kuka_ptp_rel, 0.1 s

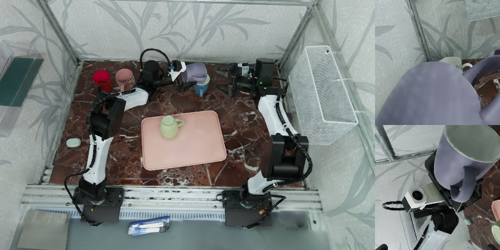R joints -1 91 72 -14 -58 69, 412 -164 285, 44 85 -29, -27 -18 -94, 76. L joints -24 132 90 39 45 16, 502 -62 199, 32 -95 -4, -92 -30 -23, 86. Camera -163 -46 989, 46 -1 -89, 2 -100 2

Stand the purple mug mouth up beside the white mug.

R: PTP_REL {A1 0.18, A2 0.06, A3 -0.21, A4 1.40, A5 -0.80, A6 1.81}
R: GRIP(75.6)
L: PTP_REL {A1 0.23, A2 0.20, A3 -1.45, A4 3.13, A5 1.07, A6 -2.25}
L: GRIP(44.6)
